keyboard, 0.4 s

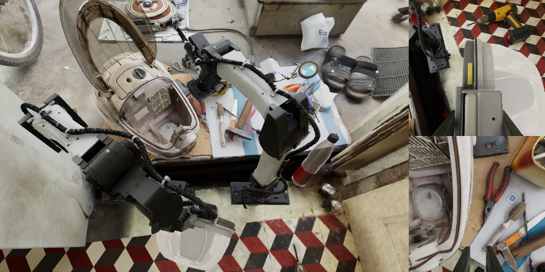R 0 647 487, -19 96 20, 80 3 60, 17. L -16 563 77, 57 80 -17, -28 -1 -96, 42. Camera 842, 2 89 46, 100 -2 0

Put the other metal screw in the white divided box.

R> a78 f20 s54 i4 q8 j3 x1 L> x19
